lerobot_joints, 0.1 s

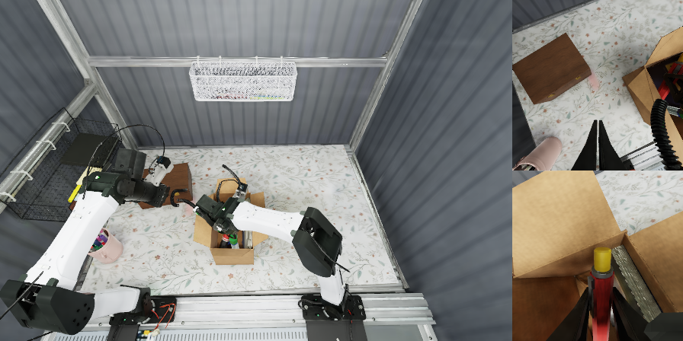R joints 61 111 87 -49 40 77, 301 13 125, 66 -12 -74, -33 -93 -15, 29. L joints -10 74 77 -64 7 13, 302 242 236, 46 -20 -87, -40 -92 0, 0. Camera -128 -49 877, 64 -1 -77, -2 -100 0
{"right_j1.pos": 61.1, "right_j2.pos": 110.9, "right_j3.pos": 86.9, "right_j4.pos": -49.1, "right_j5.pos": 39.7, "right_j6.pos": 77.2, "right_grip.pos": 31, "left_j1.pos": -10.1, "left_j2.pos": 73.8, "left_j3.pos": 77.0, "left_j4.pos": -63.7, "left_j5.pos": 7.2, "left_j6.pos": 13.0, "left_grip.pos": 0}

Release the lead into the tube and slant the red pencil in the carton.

{"right_j1.pos": 60.3, "right_j2.pos": 113.1, "right_j3.pos": 87.9, "right_j4.pos": -49.8, "right_j5.pos": 37.0, "right_j6.pos": 78.1, "right_grip.pos": 0, "left_j1.pos": -10.1, "left_j2.pos": 73.8, "left_j3.pos": 77.0, "left_j4.pos": -63.7, "left_j5.pos": 7.2, "left_j6.pos": 13.0, "left_grip.pos": 0}
